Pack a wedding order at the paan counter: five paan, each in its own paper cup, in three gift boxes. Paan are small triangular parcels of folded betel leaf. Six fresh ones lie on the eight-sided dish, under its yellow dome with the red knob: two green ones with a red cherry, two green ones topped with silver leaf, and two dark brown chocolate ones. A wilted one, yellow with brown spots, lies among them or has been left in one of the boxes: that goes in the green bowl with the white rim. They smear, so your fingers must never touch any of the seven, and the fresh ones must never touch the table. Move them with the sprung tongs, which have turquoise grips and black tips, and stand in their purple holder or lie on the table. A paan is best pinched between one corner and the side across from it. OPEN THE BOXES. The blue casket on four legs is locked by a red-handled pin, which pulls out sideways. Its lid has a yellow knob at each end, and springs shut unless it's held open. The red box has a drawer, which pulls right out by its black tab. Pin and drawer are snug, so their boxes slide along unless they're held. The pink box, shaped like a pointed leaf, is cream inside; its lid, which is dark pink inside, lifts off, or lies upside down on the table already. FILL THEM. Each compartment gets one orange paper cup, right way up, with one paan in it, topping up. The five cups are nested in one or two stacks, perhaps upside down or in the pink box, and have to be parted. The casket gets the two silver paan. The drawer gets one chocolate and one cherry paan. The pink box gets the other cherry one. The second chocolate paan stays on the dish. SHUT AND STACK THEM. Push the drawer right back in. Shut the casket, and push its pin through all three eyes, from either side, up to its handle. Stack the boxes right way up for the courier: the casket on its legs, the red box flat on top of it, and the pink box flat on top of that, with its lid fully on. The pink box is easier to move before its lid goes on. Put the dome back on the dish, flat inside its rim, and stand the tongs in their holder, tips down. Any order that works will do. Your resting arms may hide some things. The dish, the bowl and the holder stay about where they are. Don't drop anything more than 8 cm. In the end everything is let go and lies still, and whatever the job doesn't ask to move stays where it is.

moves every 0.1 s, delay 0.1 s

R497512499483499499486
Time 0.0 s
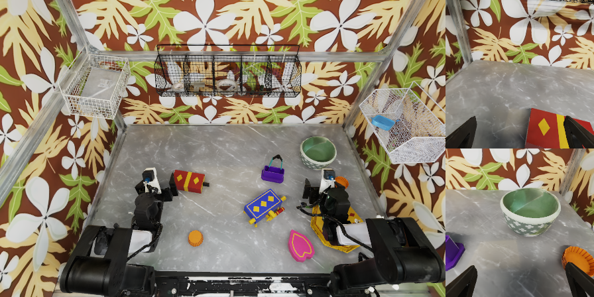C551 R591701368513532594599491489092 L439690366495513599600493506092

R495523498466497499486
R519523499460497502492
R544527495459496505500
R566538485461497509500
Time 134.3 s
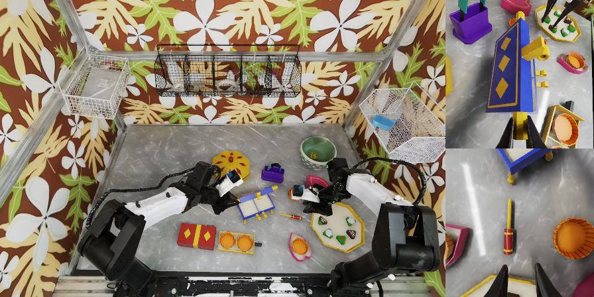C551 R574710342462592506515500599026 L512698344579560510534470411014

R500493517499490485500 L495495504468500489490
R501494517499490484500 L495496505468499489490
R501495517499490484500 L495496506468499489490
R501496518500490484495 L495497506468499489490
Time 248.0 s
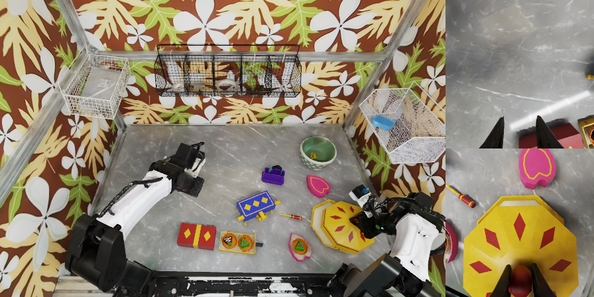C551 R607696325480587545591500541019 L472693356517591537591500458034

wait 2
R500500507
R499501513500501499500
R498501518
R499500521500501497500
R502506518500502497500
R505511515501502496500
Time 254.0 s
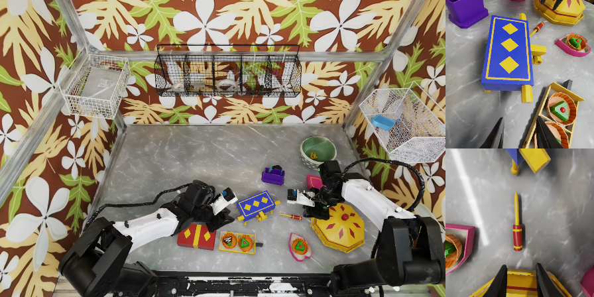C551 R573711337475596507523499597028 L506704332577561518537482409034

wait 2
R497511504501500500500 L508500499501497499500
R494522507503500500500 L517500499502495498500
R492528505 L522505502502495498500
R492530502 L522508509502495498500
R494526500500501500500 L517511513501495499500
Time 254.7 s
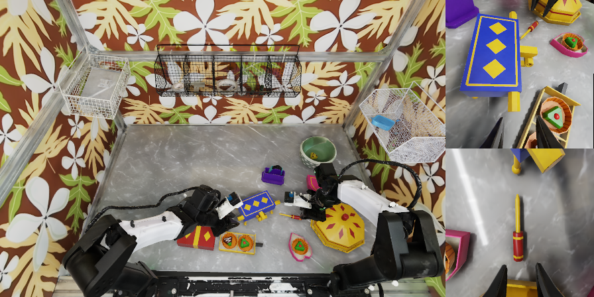C551 R571716337475597506521499598028 L511707329577562517536481408034

R495523499 L515509512501496499500
R497516499 L512500512502497498500
R498510498 L509492512503497497500
R499505500 L508487513504497496500
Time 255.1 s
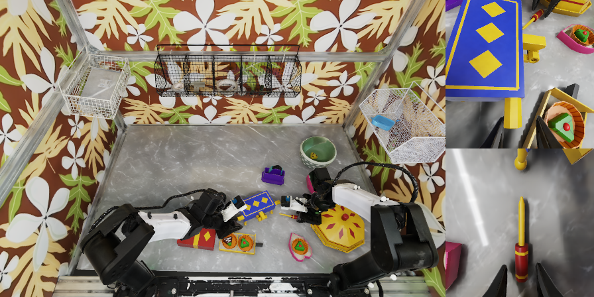C551 R570722337475597506521500598028 L514713329575564516537480409034

R499505499 L507487512504497497500
R500505497 L507488512504498497500
R500505497 L506489511503498497500
R500504497498501500492 L505490509503498498492
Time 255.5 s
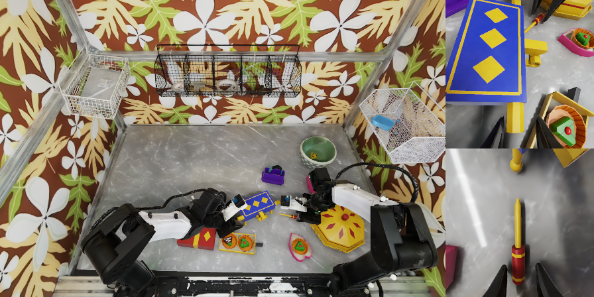C551 R570722338475597507521499598028 L515712330576563518538481409034

R500502498499501500492 L502494506502498499492
R500501499499501500485 L500498502500499500484
R500500500500500500486 L500499501500500500484
R500500500500500500491 L500499500500500500486
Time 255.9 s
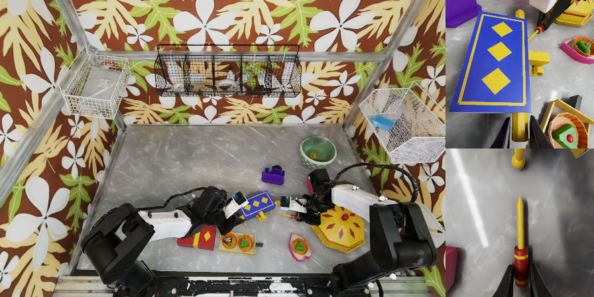C551 R570723337475597506522500597014 L516710332576561521539482410018

R500500500500500500495 L500499500500500500492
R500500499500500500495 L500499500500500500494
R500500500500500500495 L500499500500500500494
R499493502501500500490
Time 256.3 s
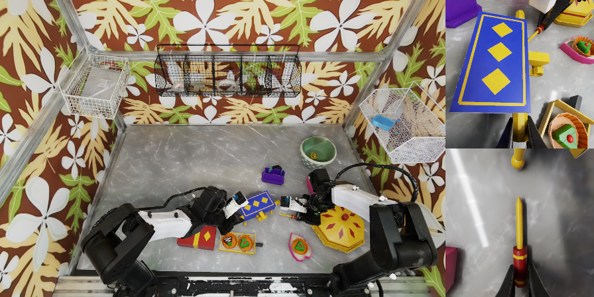C551 R570723337475597506522500597012 L516710332576561521539482410014

R499485504502500501490
R500483501501500500490
R500480500500500500490
R500476500500499500490
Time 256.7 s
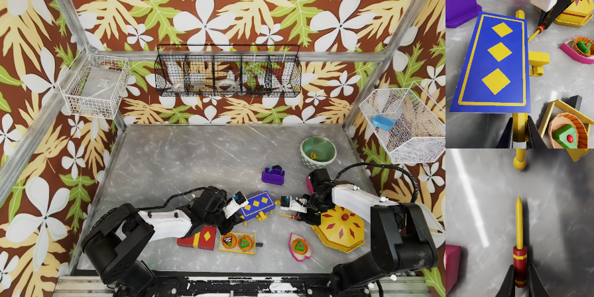C551 R570722337475597506522500597012 L516710332576561521539482410014

R500473499
R496462501504492502490
R493452503509485503490
R490446509514479503490
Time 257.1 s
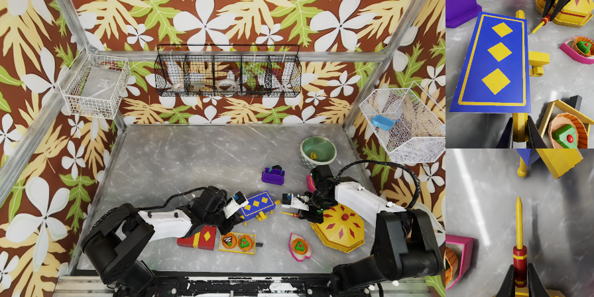C551 R570715336475597506520499598012 L516710332576561521539482410014

R488445511518477503490
R486458514522472504490
R484471516525467504490
R484497516526465503490
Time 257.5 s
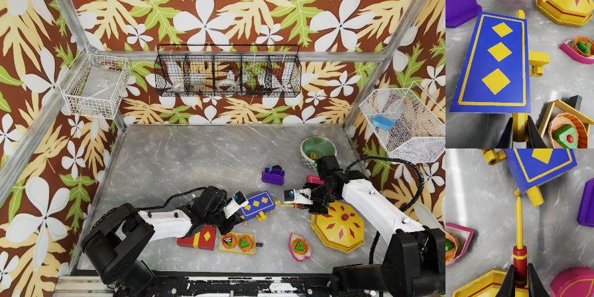C551 R567702340471594517499482598012 L516710332576562521539482410014

R483517517527465503490
R485527512521473503490
R486523513518481503490
R486511514514488503490
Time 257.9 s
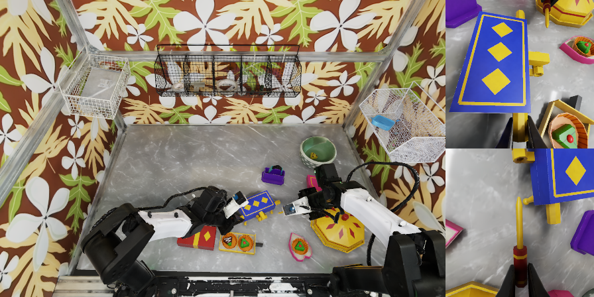C551 R565710341465591523473466590012 L516710332576562521539482410014

R486505510509493503490
R485499505506496503490
R486497502503497503490
R490497501502498503490
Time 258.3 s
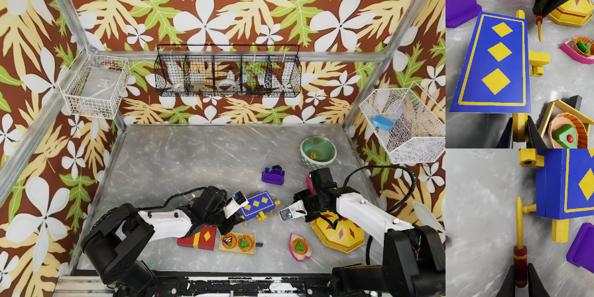C551 R561713342462589526466460585012 L516710332576562521539482410014

R494496502502500502490
R496496503502500502490
R497496503
R498496503
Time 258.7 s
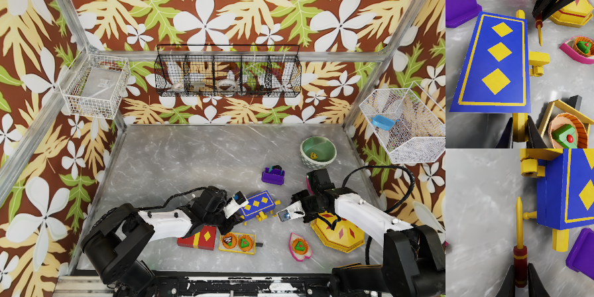C551 R560713341461589526465460585012 L516710332576562521539482410014

R498496503
R498496503
R498497502
R498497501
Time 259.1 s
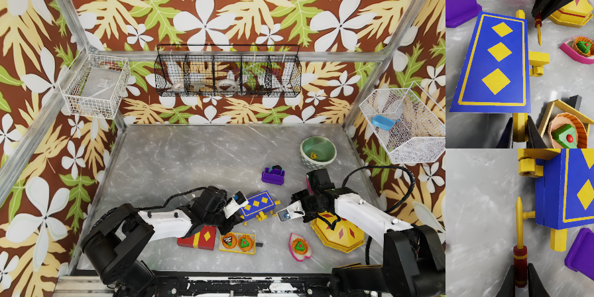C551 R560713342461588527465459585012 L516710332576562520539482410014

R499497501
R499498500
hold
hold
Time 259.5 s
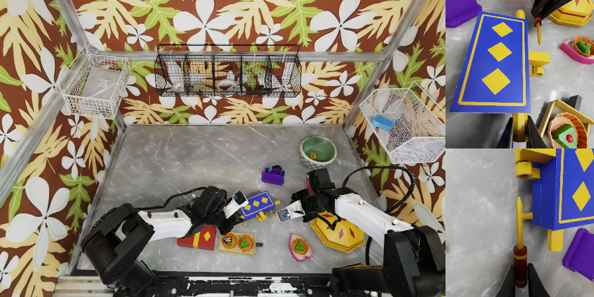C551 R559712342460588527466458584012 L516710332576562520539482410014

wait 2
R498500501
R496500501
R493501501
R492501501
R492502501
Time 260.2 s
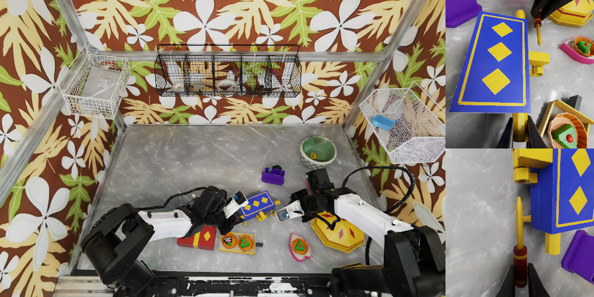C551 R558712342459587527466458584012 L516710332576562520539482410014

R493502501
R496503501
R499503501
R502504502
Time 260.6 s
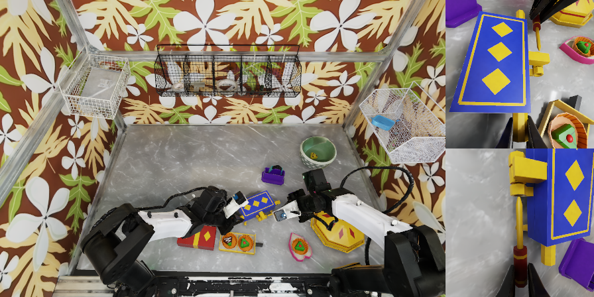C551 R555712342458587527466457584012 L516710332576562520539482410014

R502504501
R502504501
R503504501
R502504501
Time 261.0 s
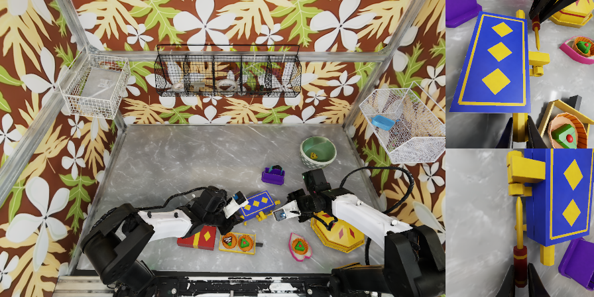C551 R555712342458587528466457584012 L516710332576562520539482410014

R502503500
R501502500
hold
hold
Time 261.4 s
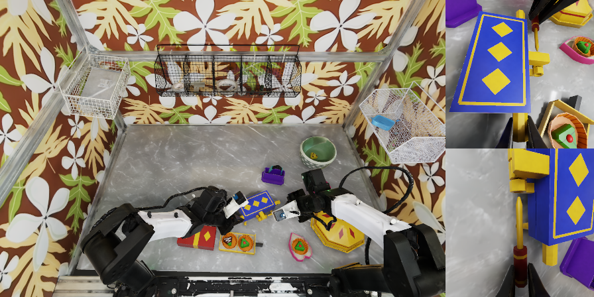C551 R555712342460587528466458584012 L516710332576562521539482410014

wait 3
R498500500
R496501500
R494500499
R493500499
R493499498
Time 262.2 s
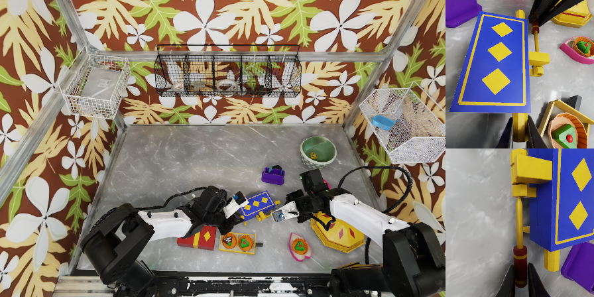C551 R554713341460588527465458584012 L516710332576562521539482410014

R493499498
R495500498
R498500499
hold
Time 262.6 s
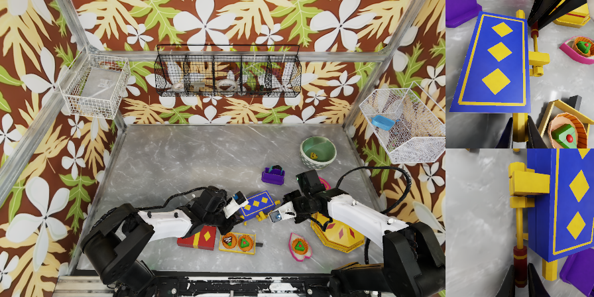C551 R552713341461588527465458584012 L516710332576562521539482410014

hold
hold
R495499498501501501505 L501500500500500500505
R490499496501502501500 L502500501
R485499495 L502500501
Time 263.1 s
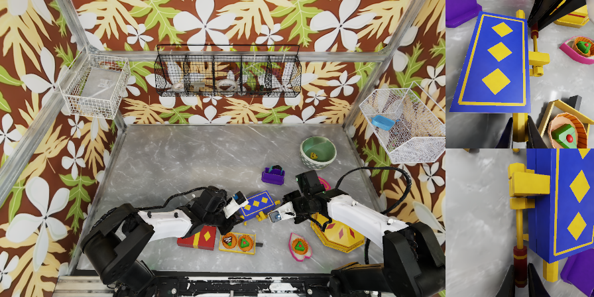C551 R551713341460588527466458584012 L516710332576562521539482410014

R485499494 L503500502
R486499495 L504500502
R487499495 L504500502
R489499495 L505500502
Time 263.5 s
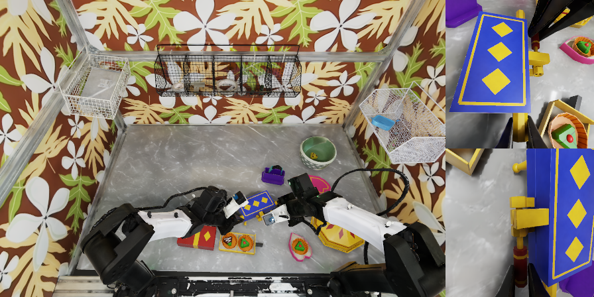C551 R546713338460587528466458584012 L516710332576562521539482410014

R489499496 L505500502
R491499496500501500500 L504500502
R492500496 L504500502
R492500496 L505500502
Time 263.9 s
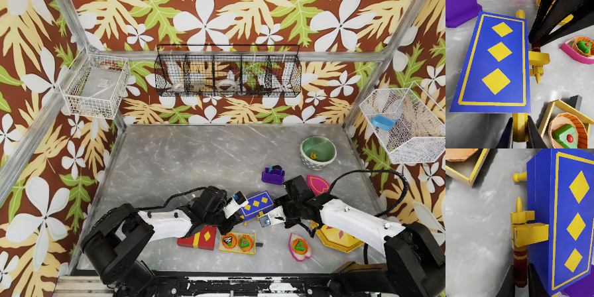C551 R543713337462588529466458584012 L516710332576562521539482410014

R492500497 L505500502
R492500497498499503500 L505500502
R492499496498498503500 L504499502
R492499496498498503500 L504500502
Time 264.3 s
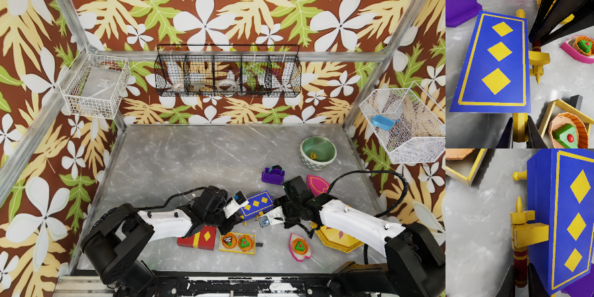C551 R543713337463588530466458584012 L516710332576562521539482410015

R492500496498498503500 L504500502
R492499497498498503500 L504499502
R492499497498498503500 L504500501
R492499497498498503500 L504500501
R492499497499498503500 L504500502
R492499497499498503500 L504499502
R492499497499498503500 L504499502
R492499497498498503500 L504499502
R492499497498498503500 L504499502
R492499497498498503500 L504499502
R496500498499499502514 L502500501500500499520
R499500500500500500509 L500500500500500500520
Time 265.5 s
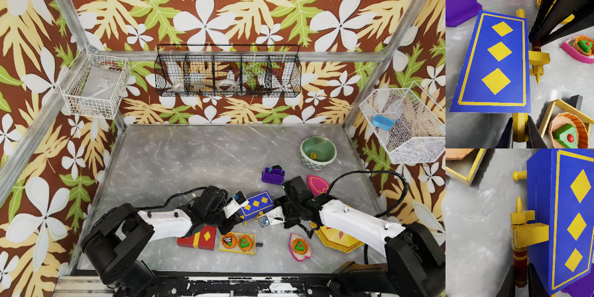C551 R543713337463588530467458584014 L516710332576562521539482410018

L498501499500500500512
R504500503 L496504499
R505500503 L496504499
R505500503 L496504499
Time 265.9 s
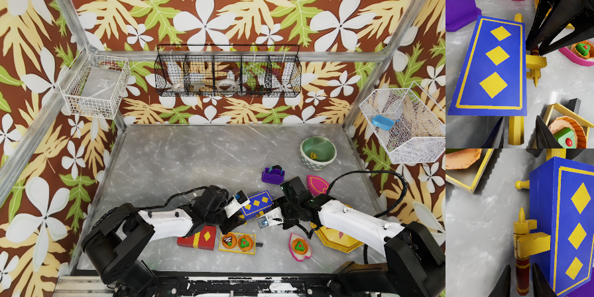C551 R542713336462588529466458584021 L517709332576561521539482410033

R505500503 L496504499
R504500502 L496504499
R503500502 L496504499
R503500502 L496504499
R503500502 L496504499
R502500501 L496504498
L497504498
L497504498
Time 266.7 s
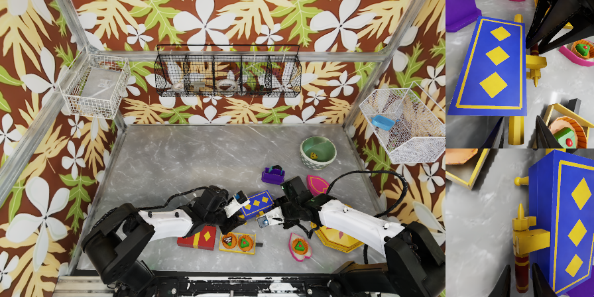C551 R543713337463588529467458584021 L517709332577561521539483409033

L497503498
L497503498
L498503498
L498502498
L498502499
L498502499
L499502499
hold
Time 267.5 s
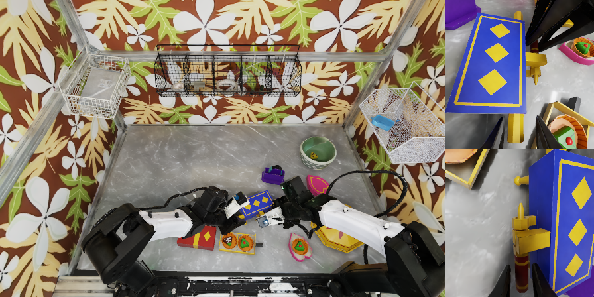C551 R543713337463588529466458584021 L516710332576561521539482410033

hold
hold
R500494499 L496500497498501501500
R500488499500499501500 L492499494497501502500
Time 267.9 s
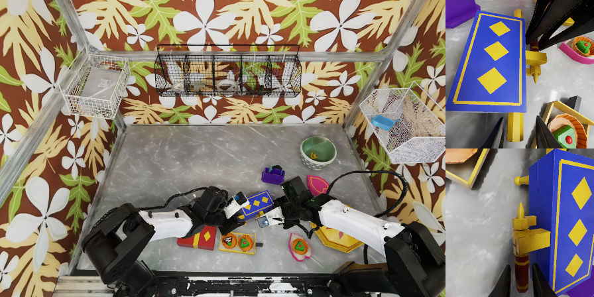C551 R543713337463588529466458584021 L516710332576562520539482410033

R502484496499499500500 L490495493498502501500
R503481495 L490489493
R506477493499499501500 L488485493499502500500
R509476492498500500500 L486483492
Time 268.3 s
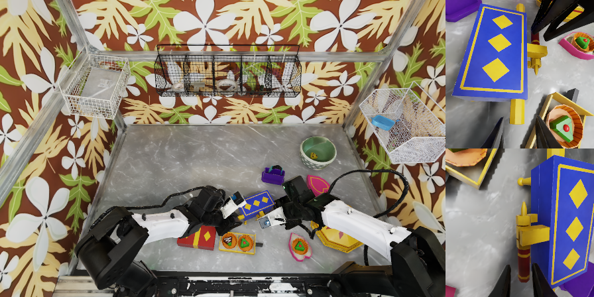C551 R544710335464589529465459584021 L513709331575564519539481410033

R506471494498501502500 L485479493501503500500
R503468495499501504500 L485476494502503500500
R493478485493507516500 L473480490504507508500
R485488474486513526500 L462484487506511516500
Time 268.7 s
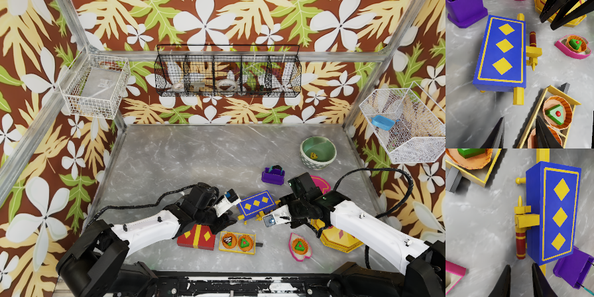C551 R546703334463588529468458585021 L507703330574564520539483410033

R480503463478517533500 L446489483506518522540
R478512457472518535500 L434494479506523525540
R476518458469518536509 L425506474503529523539
R474518460469518536509 L423514466499533520520
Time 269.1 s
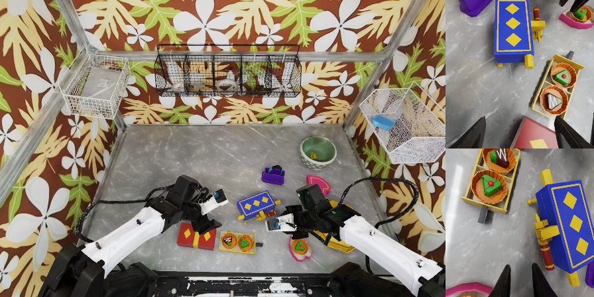C551 R543706322445581520491470595023 L490698330563575519531498405078

R478516470474514529505 L427521464496536512510
R482510479481511522500 L433524464496538504500
R485497494490506516500 L452523471497533498500
R488492500495503511500 L469517480500527495500
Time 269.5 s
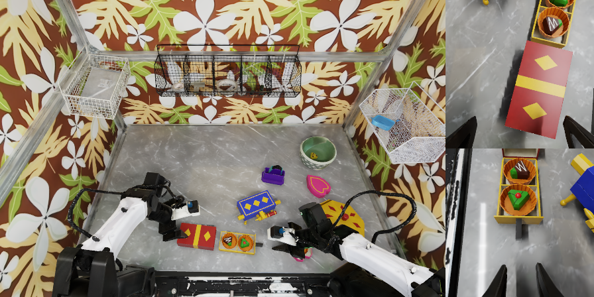C551 R540716310431572510511496599029 L464706325553585503510498401092

R490490503498501508500 L490505486502520494500
R492492502499500506500 L501499489501514494500
R494494501499500505500 L505496491499508495500
R494494501499500504500 L506495491497504495500
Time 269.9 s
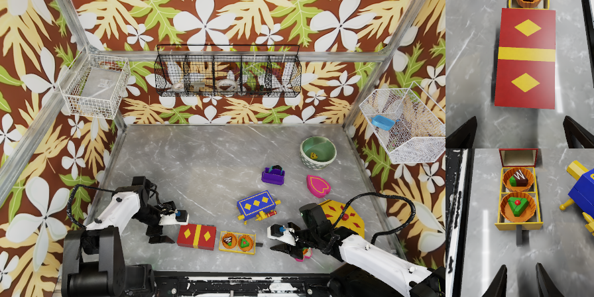C551 R539715311428568510513499599029 L458710322554584496491501400092

R496496500499500503500 L506496492496502496500
R497497500 L506496492495501496500
R499498500 L505496493496500497500
L503497496497500498500
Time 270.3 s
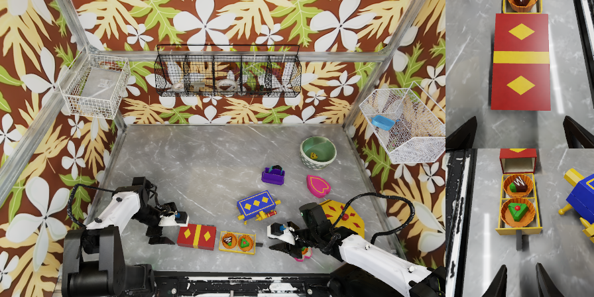C551 R538713311426566510513500599029 L458710321556583494489500401092

L502497499
L501498500
hold
hold
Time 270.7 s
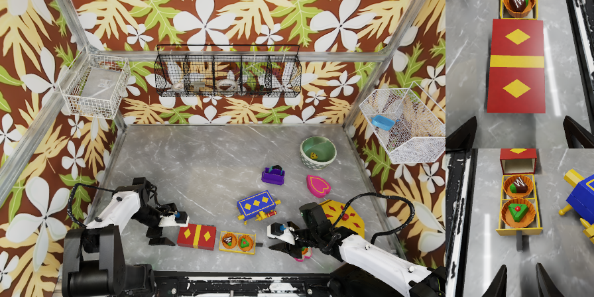C551 R538713311425566509513501599029 L459709320557582492489498401092

hold
R490506504502501501500 L507509505502500501500
R480511508503502501500 L515518509503500501500
R476516508503501501500 L519524508503500501500
R479516510503503500500 L518527505
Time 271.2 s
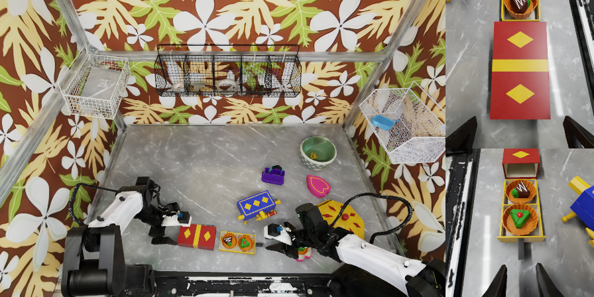C551 R534715310425565508511501599029 L462711321557582492487499401092

R483514510504503500500 L514524501501498500500
R484511509504503500500 L512522499500498500500
R491509507503503500500 L507515499
R496506506503503500500 L504510501
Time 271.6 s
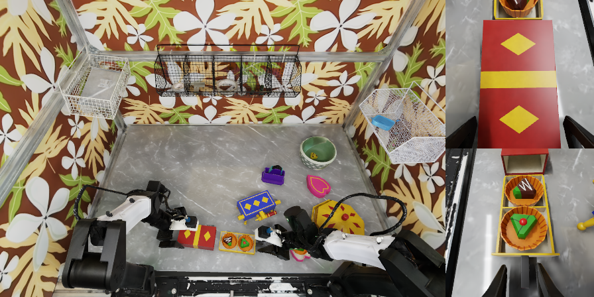C551 R528721310425566506510502599029 L466718320556582490486498401092

R500502506503503500500 L502505502
R501502504502502499500 L501505501
R502504502502502498491 L501505499501499500491
R502504502501502498491 L501505499501500500491
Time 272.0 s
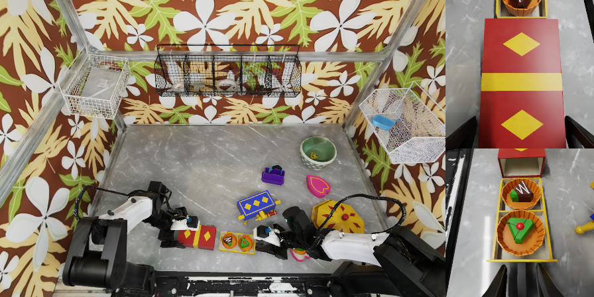C551 R527720311424565508511501599027 L467718320556582492487499401090

R502504501501501498483 L501504498500500500482
R501503501500501499485 L501501500500500500482
R501502500500500499489 L500501500500500500483
R501502499500500499492 L500501500500500500488
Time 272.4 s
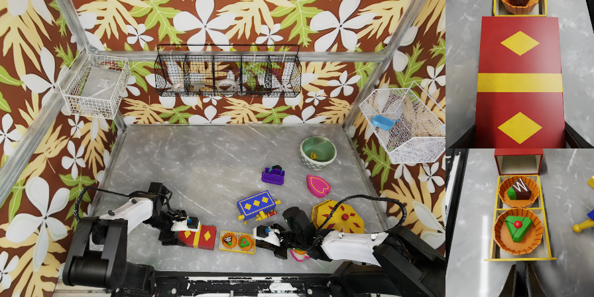C551 R527721312425566510513500599008 L467719320557582492487499401073

R501502499500500499495 L500501500500500500491
R501502499500500499495 L500501500500500500491
R501501499
R501501499
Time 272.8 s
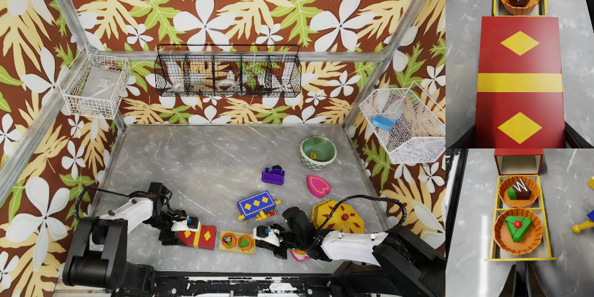C551 R527721312425566510513499599007 L467719320557582492487499401073

R501501499
R501501499
R501501499
R501501499
R501501499
R501501499
R501501499
R499494502500501501493
R497487505501501502493 L500500500
R497488502502502502493
R495490500502503503493
R491493501502502503493
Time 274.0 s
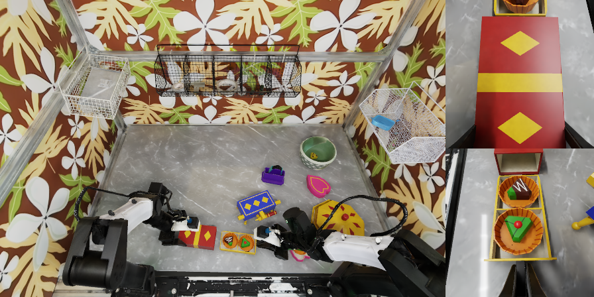C551 R528720312427567511514499599007 L467719320557582492488499401073

R488495502501501503493
R489494505501500503493
R492494505501500503493
R494493505
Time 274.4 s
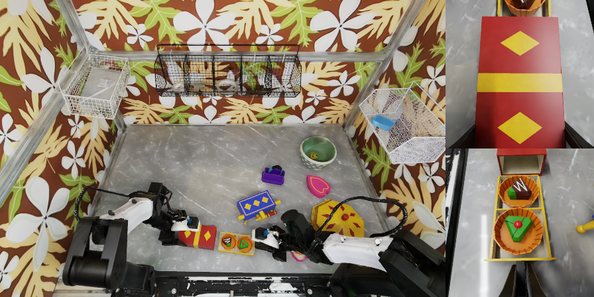C551 R527721311427567511514499599007 L467719320557582492488499401073

R494494505
R494493505
R494494505
R494494505
R495494505
R496494504
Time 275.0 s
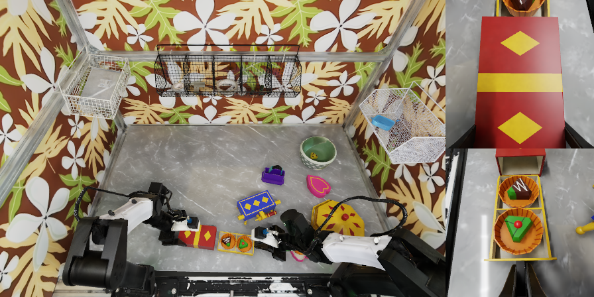C551 R526721311427567511515499599007 L467719320557582492488499401073

R496494503
R496494503502500502493
R496495503
R497495502
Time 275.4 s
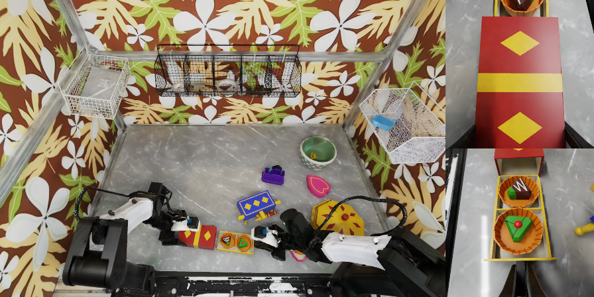C551 R526720311426567511515500599007 L467719320557582492487499401073

R498496502
R498496502
R498497502
R498497501
R499498501
hold
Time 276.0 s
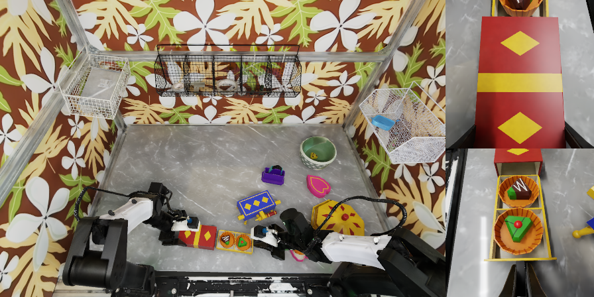C551 R525719312426566512515499599007 L467719320557582492487499401073

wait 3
R498499501
R495499502
R493499502
R493501501
